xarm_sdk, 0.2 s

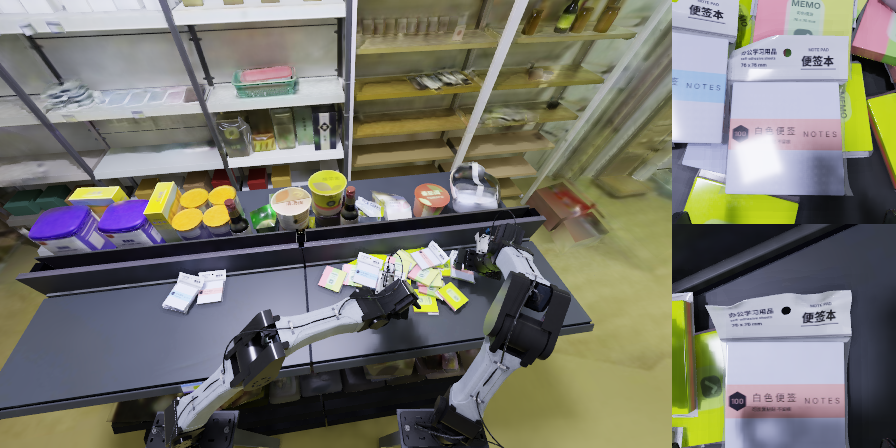R 431 -499 67, 44 1 -90, -23 -96 -13, 92. L 317 -204 76, 59 -27 -76, -29 -95 12, 92. Camera -48 -52 854, 65 0 -76, -1 -100 -1
right.set_servo_cartesian([431.4, -499.4, 66.8, -172.0, -25.2, -17.0])
right.set_gripper_position(850)
left.set_servo_cartesian([317.1, -203.9, 76.4, 171.1, -39.7, -11.3])
left.set_gripper_position(850)

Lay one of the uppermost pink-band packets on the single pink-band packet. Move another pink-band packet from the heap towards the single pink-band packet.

right.set_servo_cartesian([435.2, -494.1, 46.7, -171.0, -24.1, -17.4])
left.set_servo_cartesian([331.9, -208.3, 63.1, 170.6, -40.0, -11.9])
